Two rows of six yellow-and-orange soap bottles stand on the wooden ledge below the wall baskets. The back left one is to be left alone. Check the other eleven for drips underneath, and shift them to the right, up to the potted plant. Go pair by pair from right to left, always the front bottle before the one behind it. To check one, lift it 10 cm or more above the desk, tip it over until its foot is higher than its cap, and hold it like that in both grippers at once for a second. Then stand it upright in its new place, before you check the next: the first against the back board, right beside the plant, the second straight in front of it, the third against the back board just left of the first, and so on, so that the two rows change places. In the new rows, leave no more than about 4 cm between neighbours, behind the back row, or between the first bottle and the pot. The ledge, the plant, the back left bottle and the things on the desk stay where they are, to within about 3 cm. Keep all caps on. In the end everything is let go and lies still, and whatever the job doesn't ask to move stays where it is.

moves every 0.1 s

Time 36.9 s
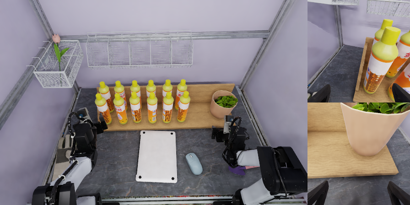C551 R590708384504545589600498497094 L422678379478523595596491525093

R496497500501499500480 L505499499500502500483
R492494500502498500480 L509497498500504500483
R474482500506493501489 L530491493499514501491
R456470500510488501500 L549484488499524502500
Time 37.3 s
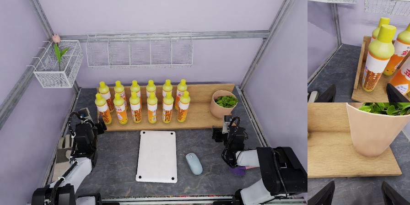C551 R586707384500544590600498501074 L425677378483524596598491520077

R440457500515483502500 L569478483499534503500
R436450500517482503500 L579478480498539503500
R434447500518482505500 L584480479497542504500
R434443501519482506500 L585477479497543504500
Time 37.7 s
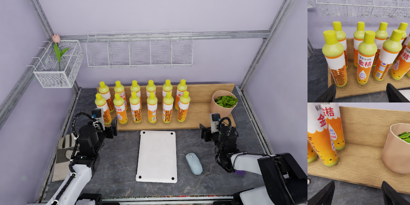C551 R565696382479533592597499522074 L448671372518525595598493483077

R439442504519483507500 L585473478498543504500
R444440506519485509500 L585472477499543504500
R461450506516490508500 L585472475500544504500
R475462504512493507500 L583475474500544504500
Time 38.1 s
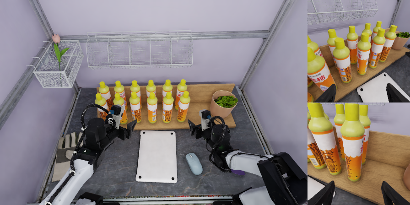C551 R549685383465519592593499536074 L474663367555527579582495444077

R488475504508497505500 L581476474501543504500
R493481504506498504500 L580475472502543504500
R493482504506498503500 L567476475502536503500
R493483504506498503500 L553479478503530502500
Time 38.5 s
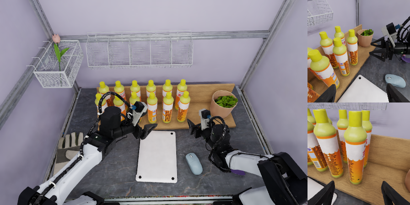C551 R548684383464517592593500537074 L498657361580530551554498416077

R494483504505498503500 L531486484502519501500
R494484504505498503500 L517490489502512500500
R495486503504499503500 L508492493502507500500
R496491501503499502500 L505491496502505500500
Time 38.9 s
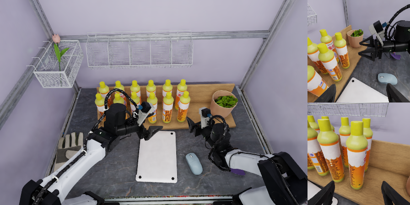C551 R547680384462513592592500538074 L502657358585531543545498411077

R498497500 L505490497502504499500
L505490497502504499500
L504490498502503499500
L504492498502503499500
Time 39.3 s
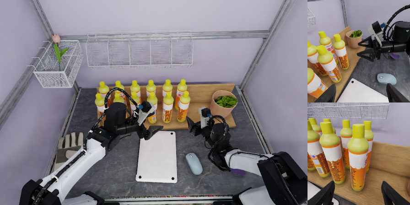C551 R546679384462512592592500539074 L503655358586530541543499410077

L502495498
L501499499
hold
hold
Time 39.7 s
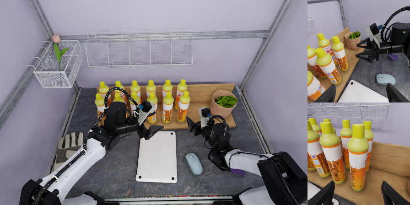C551 R546679384462512592592500539074 L504655358587530540542499409077

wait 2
R499499503
R497497507
R489496522
R483496535
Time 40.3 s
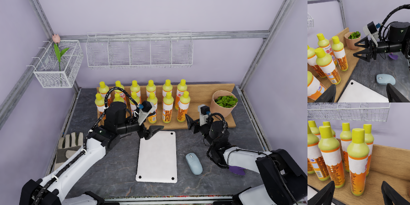C551 R545677388461510592592500539074 L504655358587530540542499409077

R478500546
R477503550
R481506544
R484507536497501499500
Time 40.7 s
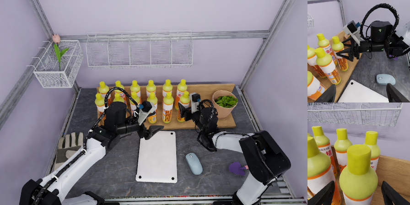C551 R537676404461509592592500539074 L504655358587530540542499409077

R491508519497501499500
R496507509497501499500
R498507501497500499500
R499507500497500499500
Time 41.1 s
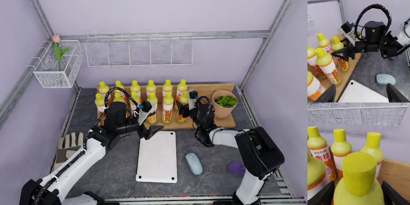C551 R536677408461510592592501539074 L504655358587530540542499409077

R499506500497500499500
R499506500497500499500
R499505500498500499460
R499504500498500499460
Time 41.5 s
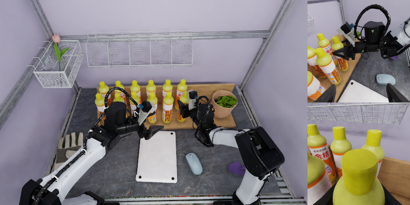C551 R536678408461512592592501539051 L504655358587530540542499409077

R499502500499500499460
R499502500499500499460
R499502499500500499460
R499502499500500499460
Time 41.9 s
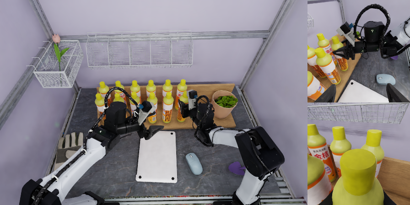C551 R536678408462512592592501538046 L504655358587530540542499409077

R499502499
hold
R500500499
R500497499500500500490
R500482500502500501490
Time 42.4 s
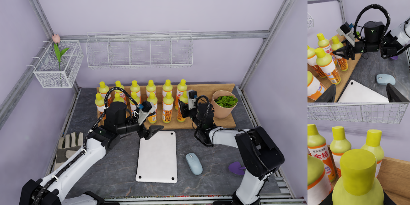C551 R536678408462512592592501538046 L504655358587530540542499409077

R500467500503500501490
R501459499503500501490
R502451497504500502490
R507451485506500504490
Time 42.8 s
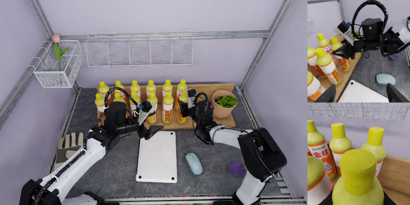C551 R535678408462519591592501538046 L504655358587530540542499409077

R512451476508501507490
R518451458505502520490
R523451444501504533490
R524452437495506549490
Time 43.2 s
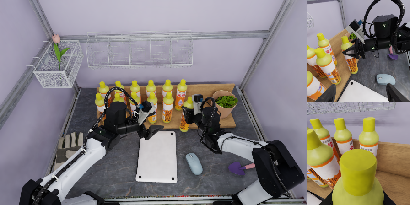C551 R541678394463525589593515535046 L504655358587530540542499409077

R522454437490508560490
R515452451487510568490
R510451463485511572490
R505451482484512574490
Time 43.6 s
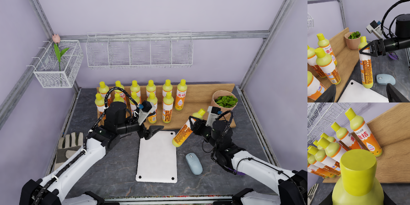C551 R545678377460528587574566513046 L504655358587530540542499409077

R503455493483513575490
R501457500483514575490
R501457501483514575490
R501454502488512567490
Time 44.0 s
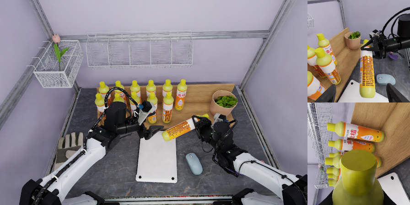C551 R545678375460530587531593482046 L504655358587530540542499409077

R501453502493511559490
R501452502501507543490
R501452502507505531490
R501452503511503522490
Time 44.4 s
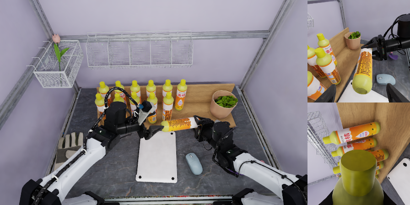C551 R545679375460530586492593464046 L504655358587530540542499409077

R501451503514502517490
R501451503515501514490
R501451503516501513490
R501452503516501511490
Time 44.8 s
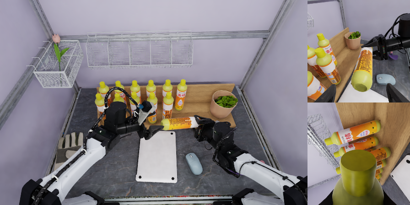C551 R545677375459528587486592463046 L504655358587530540542499409077

R499456503515500510490
R499463504514500508490
R498471504511500505490
R499478504509500503490
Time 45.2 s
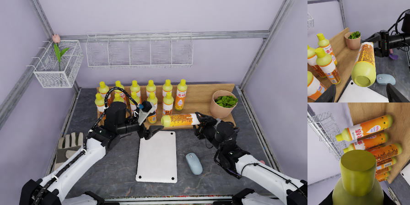C551 R545670375458520588481593470046 L504655358587530540542499409077

R500483503507500502490
R500486503506500502490
R501490502504500501490
R501494502
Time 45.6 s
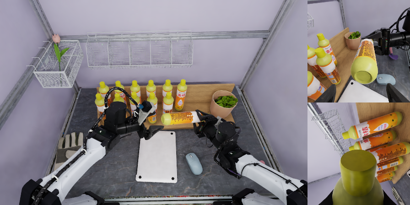C551 R545667375457514589478594475046 L504655358587530540542499409077

R501498501
hold
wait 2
L504500500
L507499500
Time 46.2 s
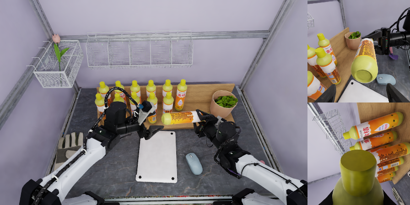C551 R545666376457514589478594475046 L504654358587530540542500409077

L519501503500503500500
L530504506500505500500
L537509510499506500500
L538511512500506499500
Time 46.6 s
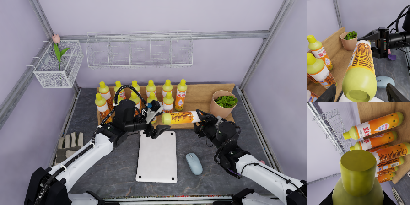C551 R545666376457514589479595475046 L512657359588532534537499407077

L528506510501505498500
L519500508502503498500
L510495504503501498460
L507493502503501498460
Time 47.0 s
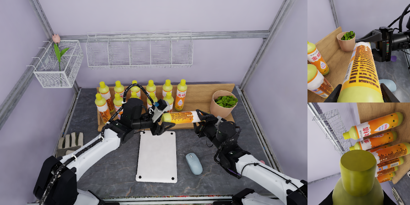C551 R545666376457514589479594475046 L518659361589532532534499406051

L505496501502501498475
L505497500501501498489
L504498500501501498491
L504498500501501498492
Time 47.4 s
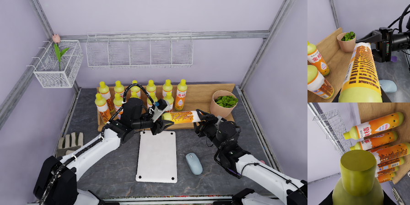C551 R545666376457514589479595475046 L518658361589531532534499406042

L504498500501501498492
L504498500
R499502500 L503498500
R499502500 L502498500
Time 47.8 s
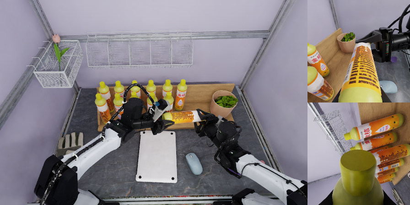C551 R546666376458514590479595476046 L518658362590531532534499406042

R498502500 L502498499
R498502499 L501498499
R498502499 L501498499
R498502499 L501498499
R498502499 L501498499
R498502499 L501498499
R498502499 L501498499
R498502499 L501498499
R498502499 L500498499
R498502499
R498501499
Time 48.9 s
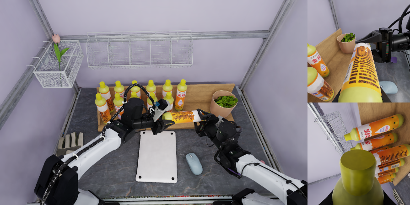C551 R546666376459514590478595476046 L519658362590530532534499406042

R498502499
R498501499
R498502499 L500498499500500500535
R498502499 L500498499500500500535
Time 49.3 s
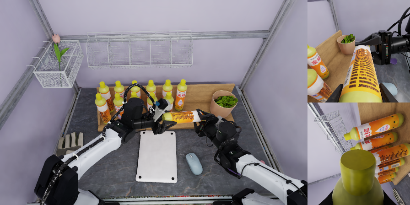C551 R545666376458514590478594475046 L520657362591528532534499406065

L499502499500500501521
R504502502 L495507501499500503500
R506502503 L494508501498499504500
R505502503 L495508500498500504500
